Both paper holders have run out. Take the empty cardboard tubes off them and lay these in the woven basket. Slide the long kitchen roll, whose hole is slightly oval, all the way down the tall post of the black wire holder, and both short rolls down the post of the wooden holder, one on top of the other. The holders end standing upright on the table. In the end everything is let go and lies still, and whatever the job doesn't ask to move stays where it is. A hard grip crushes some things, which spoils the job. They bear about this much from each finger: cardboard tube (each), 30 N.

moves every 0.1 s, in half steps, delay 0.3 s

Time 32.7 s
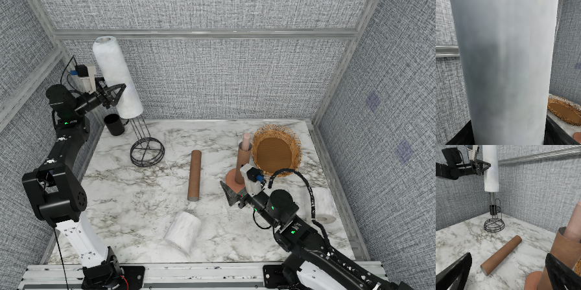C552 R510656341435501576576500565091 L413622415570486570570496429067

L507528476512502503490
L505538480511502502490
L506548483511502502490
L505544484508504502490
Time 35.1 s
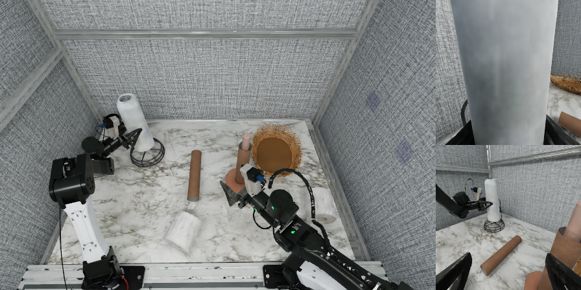C552 R510656341435501576576500565091 L413673413570484570571501429067

L505530489
L505524489
L505516489
L505510489
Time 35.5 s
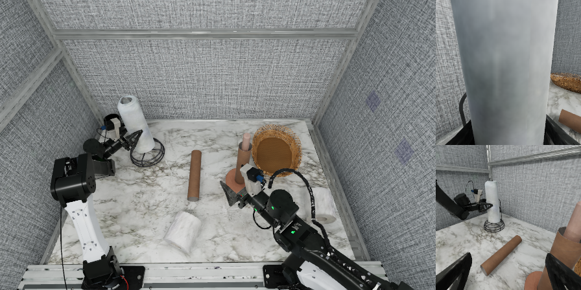C552 R510656341435501576576500565091 L413676413570484569571502429067

L505510489
L505510489
L505510489
L502506492
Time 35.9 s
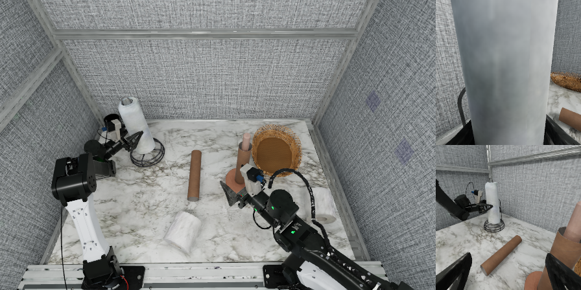C552 R510656341435501576576500565091 L413677413570484569570502429067

L502504497
hold
hold
hold
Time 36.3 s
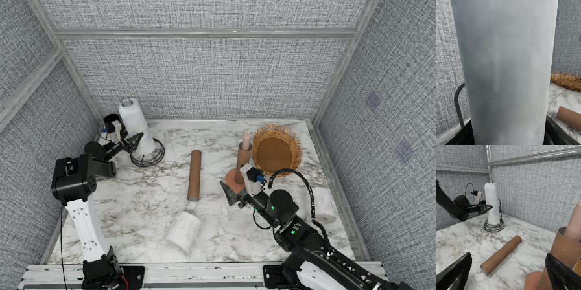C552 R510656341435501576576500565091 L413678411571484569570501428067

R509518501502494501484 L503502499498500499525
R519534500505490503484 L501502498498500499525
R532558501506486501492 L489494484498502499517
R533562497507482500500 L474484470
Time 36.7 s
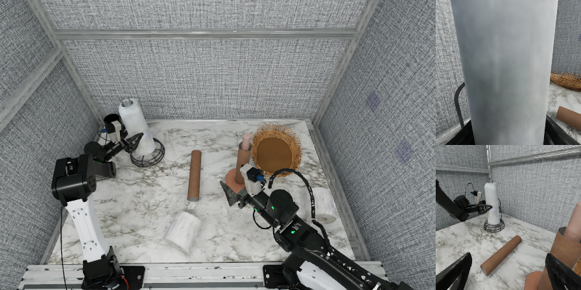C552 R510656341435501576576500565084 L413678411571484569570501428073

R524538491511478502500 L467476466
R523530493511478502500 L458460458499500502500
R526528495512478500500 L459444452500500504500
R529538499508480498500 L463438449500500507500
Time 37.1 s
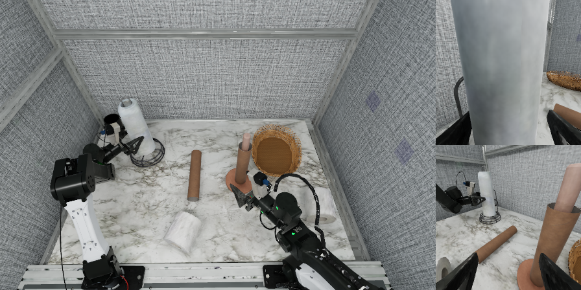C552 R519670344435504576576501565075 L410681408571486569569497428090

R528538501508478495500 L468438441498498508500
R525528501508478495500 L476444431490498508500
R527524505510480495500 L481448425488498509500
R515510498510482495500 L487456445492498509500
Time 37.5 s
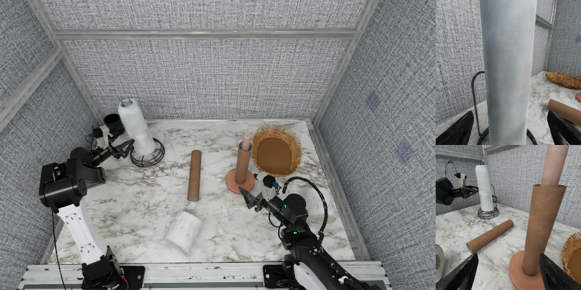C552 R526678347433506574574502567075 L403675401570488570570497429090

R514510497512482496500 L504458448493500507500
R517510499512482496500 L520464444490500505500
R529526506508484495500 L530458432488500504500
R518520502505484496500 L521458447494500506500
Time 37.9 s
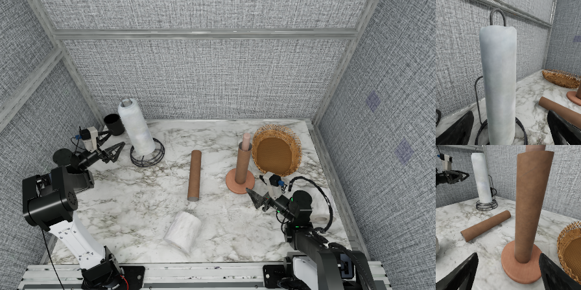C552 R532684349430508571571502570075 L401667391569493572572498430090

R513506501511484497500 L526458450495500504500
R516500508514484497500 L533472450492500502500
R528516515509486496500 L542470439487502502500
R521510511509488496500 L538466450493502503500
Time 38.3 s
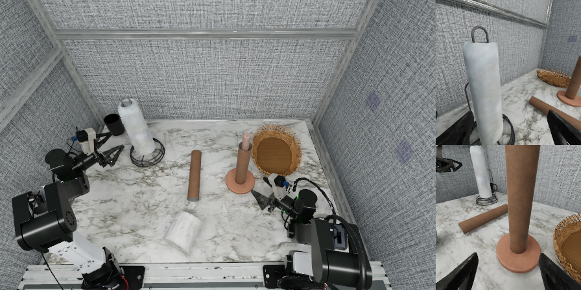C552 R537690350427510568569504573075 L405660381570496571571498430090

R513508510508488498500 L538464450495500504500
R506508509507490500500 L540476450492502502500
R508514514503492499500 L543478449490502501500
R509512512503494499500 L538474453
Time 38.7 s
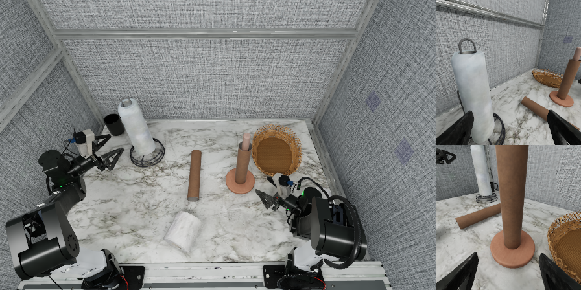C552 R541694353426510567567504574075 L409654374570498571571497430090

R505502508506496499500 L525488471
L521496478494498501500
L518498483
L520492479
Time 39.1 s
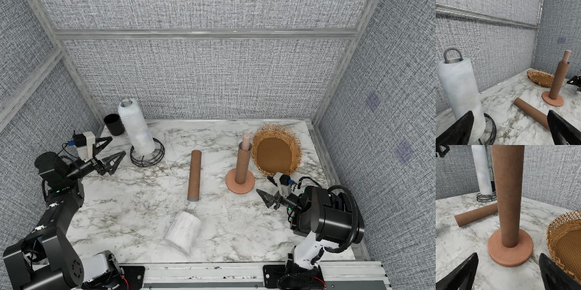C552 R543696355425510565566504575075 L415649366571500570570497429090

L521486478501500503500
L517486480
L516490482
L515490483501500503500
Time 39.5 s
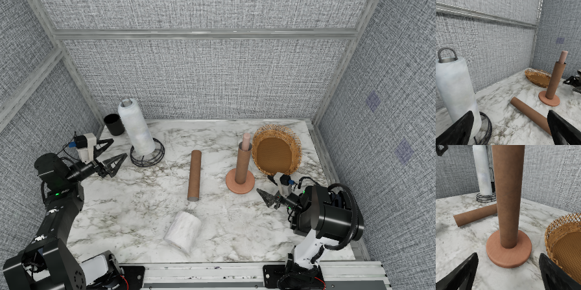C552 R543696355424509565565502576075 L417648363571501570570496429090

L518490483
L516490486
L512494488
L510496492
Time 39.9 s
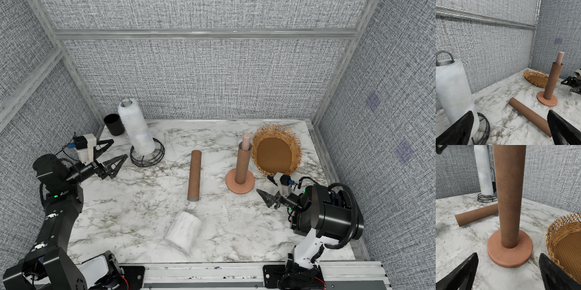C552 R543696355424509564564502576075 L418646361571501570570496429090

L506498494
L506498494
L506496494
L506496494
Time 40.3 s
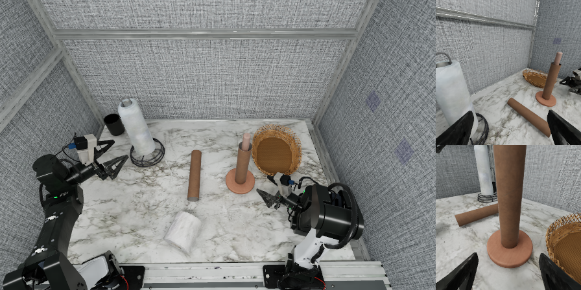C552 R543696355424509564564502576075 L419646360572501570570496428090

L506496494
L504498498
hold
hold
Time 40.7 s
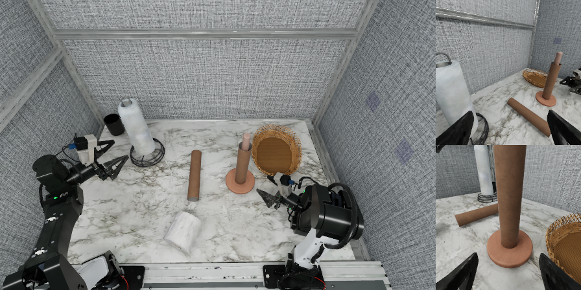C552 R543696355424509564564502576075 L420646360571501570570497429090

hold
hold
hold
R486502519
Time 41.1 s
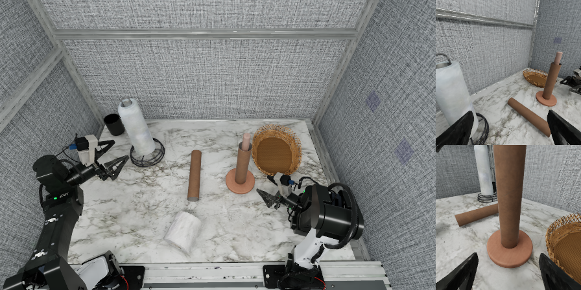C552 R543696355424509564564502576075 L420646359571502570570497429090

R470504538500504500500
R452506555
R443506561500506500500
R461500551500510500500
R466498547502510501500
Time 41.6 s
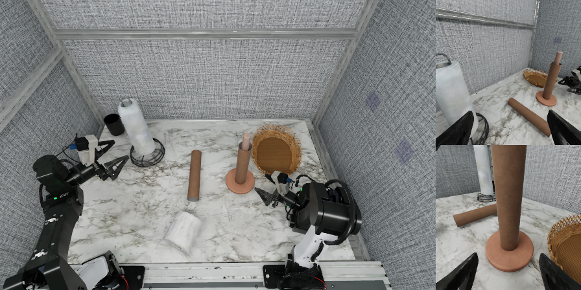C552 R538698359422510562563502578075 L420646359571502570570497429090

R470498540501510503500
R472500537499508502500
R474498531501506503500
R479496527
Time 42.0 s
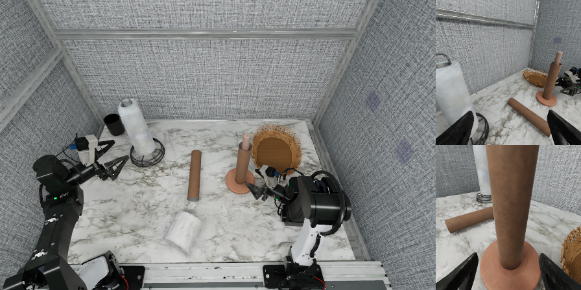C552 R531699365423510563563502578075 L420646359571502570570497429090

R478502524
R485498517
R489496514
R489496514
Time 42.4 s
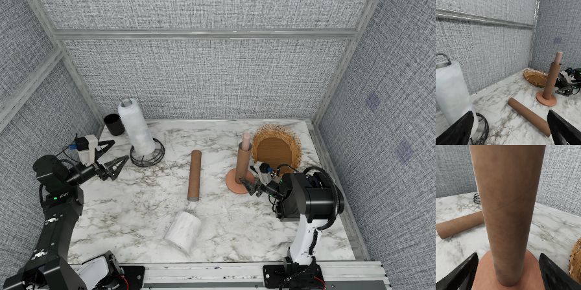C552 R527700369423510563563502578075 L420646359571502570570497429090

R484496514
R482496515
R483496513500502500500
R488498512
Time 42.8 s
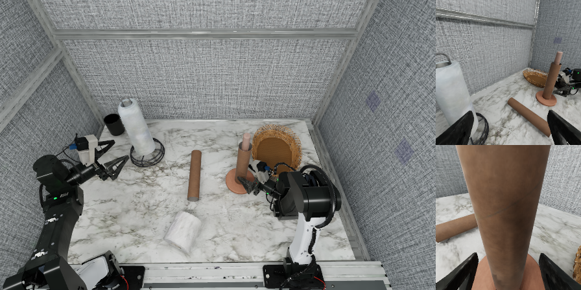C552 R525700371423510563564502577075 L420646360571502570570497429090

R493500507
R498502503
hold
hold
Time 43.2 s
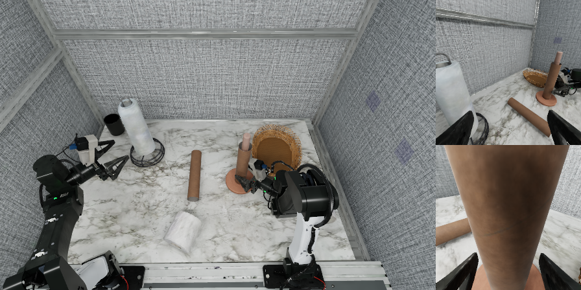C552 R523699373423510563563501577075 L420646360571502570570497429090

hold
hold
hold
hold
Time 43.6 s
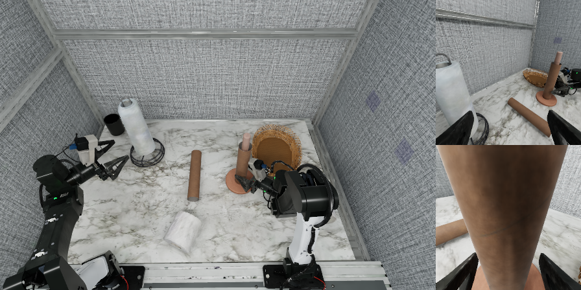C552 R523700373424510564564501577075 L420646360571502570570497429090

hold
R498498499499500502495
R498498499499498502495
R498498499502498501493
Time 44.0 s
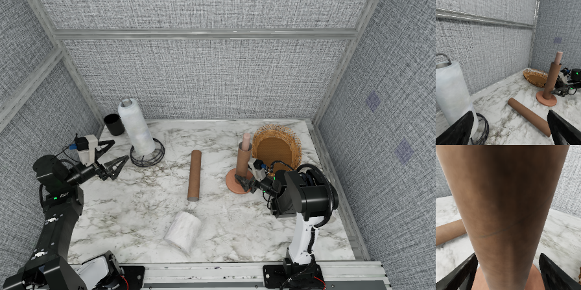C552 R523700373424510564564501576075 L420646360571502570570497429090

R500498500502500501493
R502498501502500501493
R502500501502500501493
R500498500502500501493
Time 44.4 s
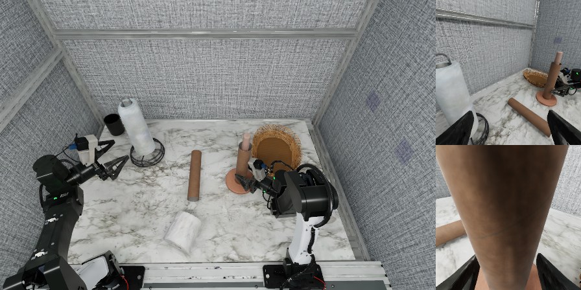C552 R522700373424510564564502576067 L420646360571502570570497429090

R500498500503500499493
R502498501503500499493
R502498501501500498493
R500500500501500498493
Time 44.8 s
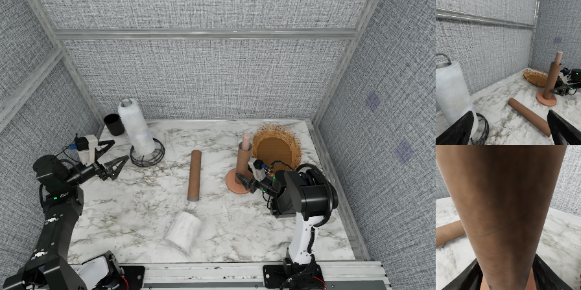C552 R522700373424510564565503576056 L420646360571502570570497429090

R500500500500500500493
R500500500500500500493
R500500500500500500495
R500500500500500500507
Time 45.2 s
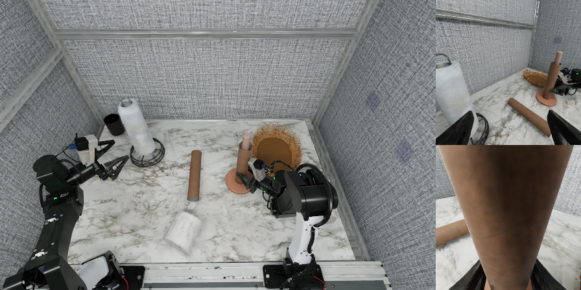C552 R522700373424510564565502576049 L420646360571502570570497429090

R500482500496500500500
R501464498491500499500
R499428497491500499500
R499398497494500499500
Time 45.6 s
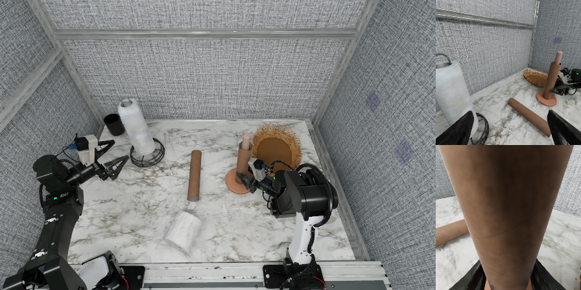C552 R522700373424510564565502576049 L420646360571502570570497429090

R498386499494500499500
R501390498488500500500
R502398497482500498500
R500402496480500497500
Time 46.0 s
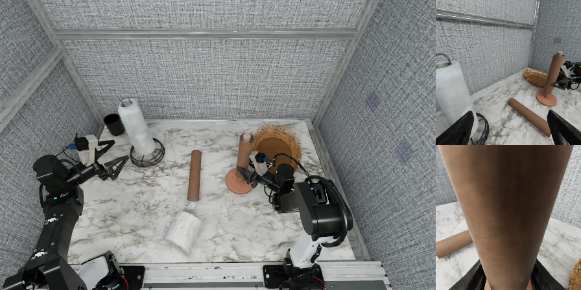C552 R522685373424508564564501576049 L420646360571502570570497429090

R500400493480500497500
R500398493482500498500
R501396491482500498500
R501394491485500498500
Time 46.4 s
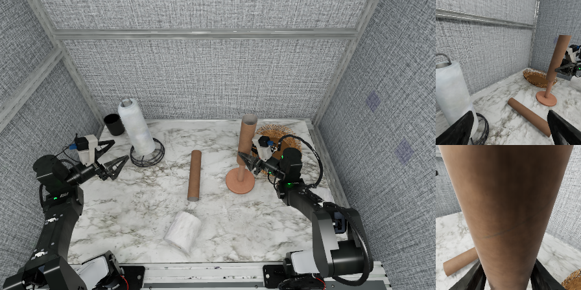C552 R522660374424507564564499576049 L420646360571502570570497429090

R502390489487500499500
R501386487489500498500
R501386487487500499500
R504386486486500501500
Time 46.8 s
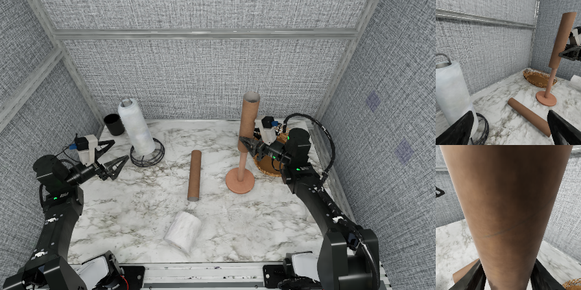C552 R522643375424508564564501577049 L420646360571502570570497429090

R521422511473504502500
R538466537459510505500
R543508545452510506500
R548532548446512507500
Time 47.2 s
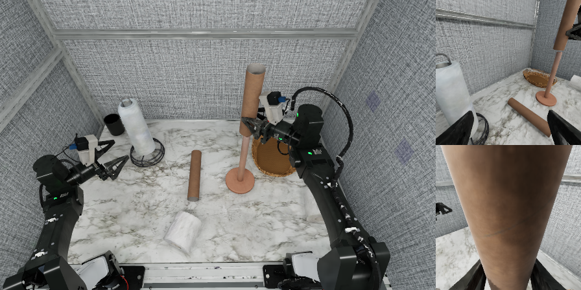C552 R522616375424506565565499576049 L420646360571502570570497429090

R551532543447512510500
R544520532457510509500
R543534529457508509500
R540548530454508509500
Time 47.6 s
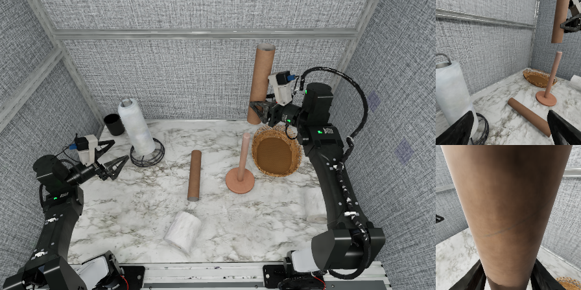C552 R531616386430519569571515569049 L420646360571502570570497429090

R535548524460506508500
R531564522457506509500
R526572516454506509500
R520560510463504507500
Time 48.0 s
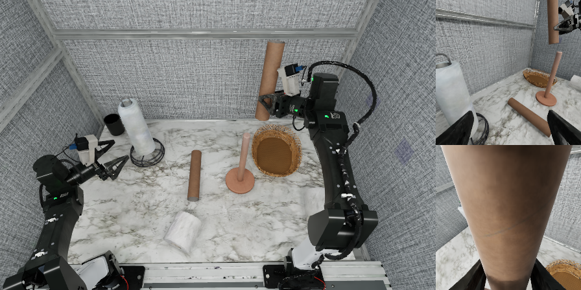C552 R538619393433527569575527561049 L420646360571502570570497429090

R519566507460504508500
R518576504455506508500
R515562502463504507500
R519572500458506507500
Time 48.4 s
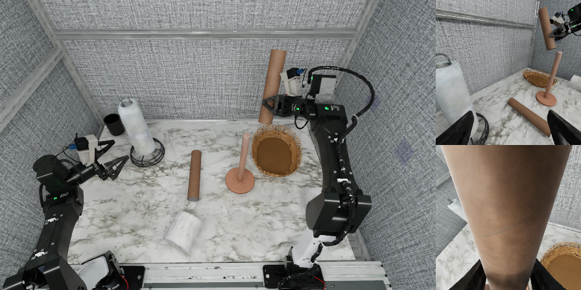C552 R543631398436540565576541550049 L420646360571502570570497429090

R520578498456506506500
R517566496462506505500
R518574494459508505500
R517580492456508506500
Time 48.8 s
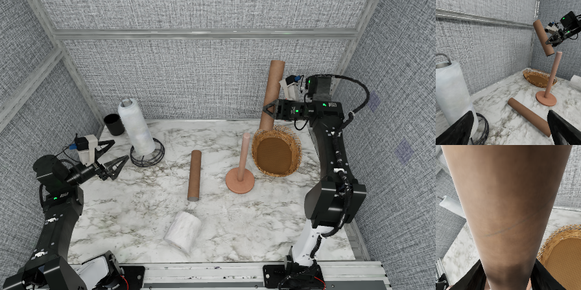C552 R545642400436550558576551540049 L420646360571502570570497429090

R517568492462508505500
R519578493459508505500
R518582490459508505500
R517576492462508505500
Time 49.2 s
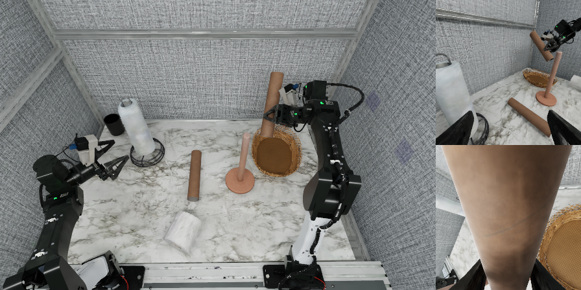C552 R548654401437559550576559527049 L420646360571502570570497429090

R517582492459508505500
R517584492456508506500
R514576492459508505500
R516582489455508505500
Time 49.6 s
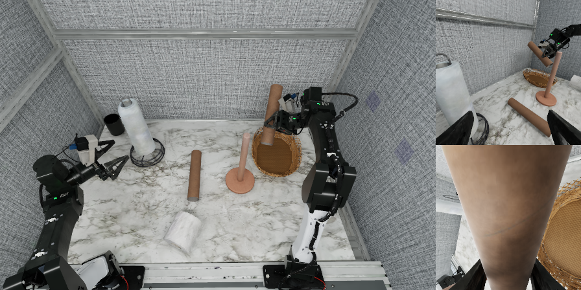C552 R550666401438567541576563513049 L420646360571502570570497429090

R514584485452508506500
R512570484456508506500
R511568479456508506500
R510560476461508506500
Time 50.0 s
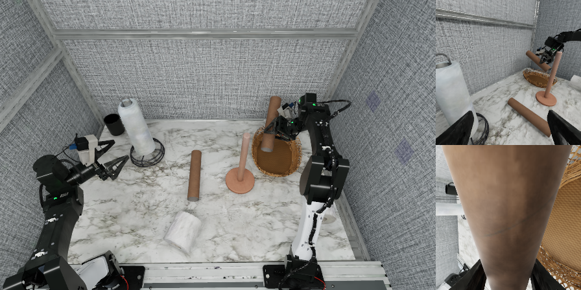C552 R552679403438572530576565499049 L420646360571502570570497429090

R508552479464508506500
R508542479468508506500
R505536480474506505500
R504530479478506505500
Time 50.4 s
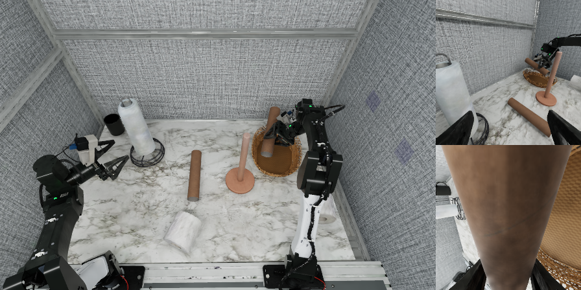C552 R554690403438576521575565487049 L420646360571502570570497429090

R503526480482504506500
R503526480482504506500
R503532480482504506500
R501536479481504505500
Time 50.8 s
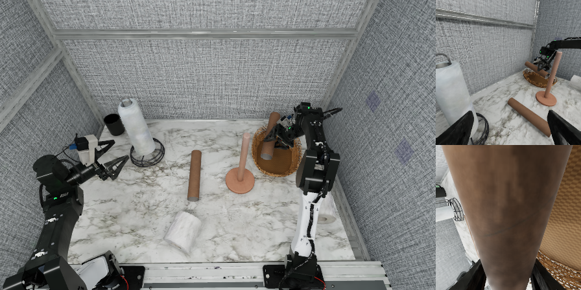C552 R555694403438576518574564481049 L420646360571502570570497429090

R500536481481502505500
R502532482482502506500
R501526484485502505500
R501514487488502504500
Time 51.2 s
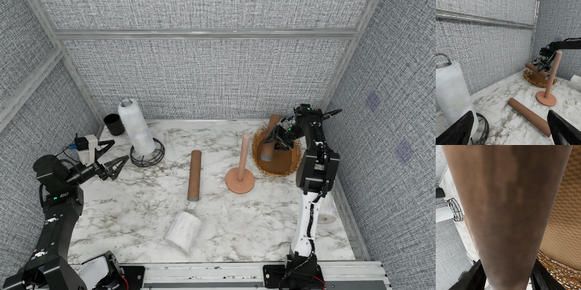C552 R555696402438577516574564479049 L420646360571502570570497429090

R499508486491502504500
R499508486491502504500
R501508487491502504500
R501508484489502503500
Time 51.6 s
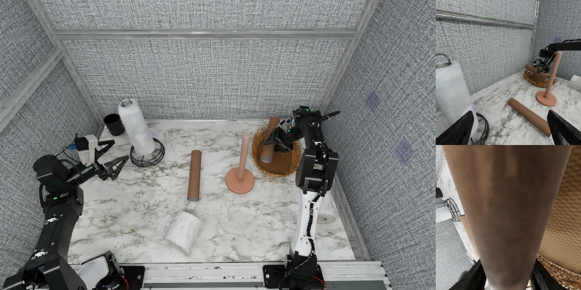C552 R555699402438577514573564477049 L420646360571502570570497429090

R499506486491502504500
R499508486491502504500
R498506487492500502500
R498502492
R498500496
R497496501
R498494503
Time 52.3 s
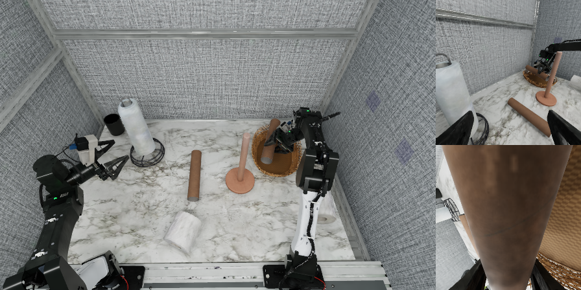C552 R556700400437577511573563474049 L420646360571502570570497429090

R499492506
R499494506
R500494504
hold
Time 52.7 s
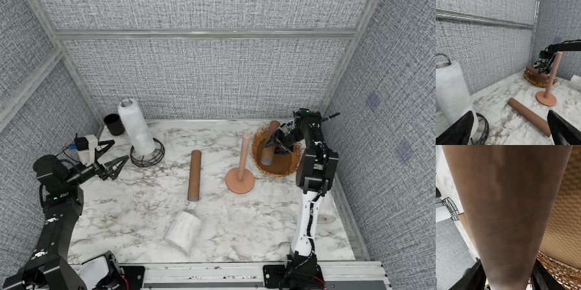C552 R555700400437577510573563473049 L420646360571502570570497429090

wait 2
R501518498502496501500
R505536496503490502500
R509550494502488501500
R510556495502488501500
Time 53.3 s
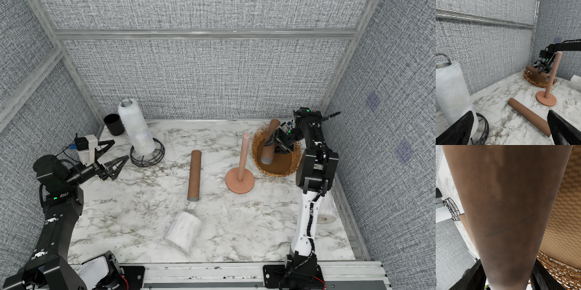C552 R556700400437577511573563474049 L420646360571502570570497429090

R510552495502490501500
R509536496502492501500
R507528497502494501500
R507524497
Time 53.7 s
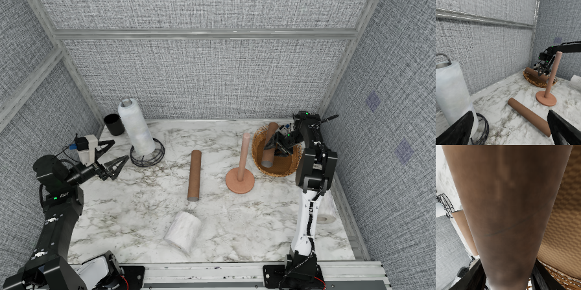C552 R556706399436577507574564478049 L420646360571502570570497429090

R507524497502496501500
R508526495
R509528496500496500500
R508530495
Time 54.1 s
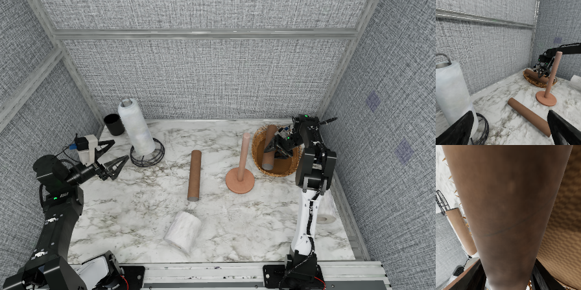C552 R557709399436577506574564480049 L420646360571502570570497429090

R507524497
R506516499
R506510499
R504510498
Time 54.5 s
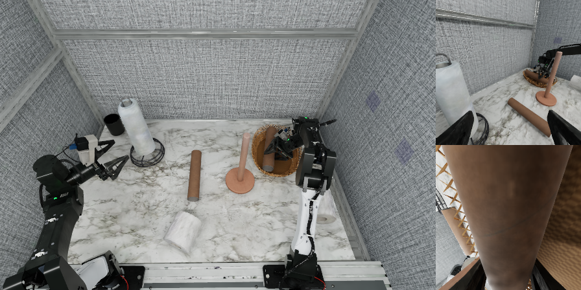C552 R557712398436576505575564481049 L420646360571502570570497429090

R505510496
R507510497
R504508498
R504504500
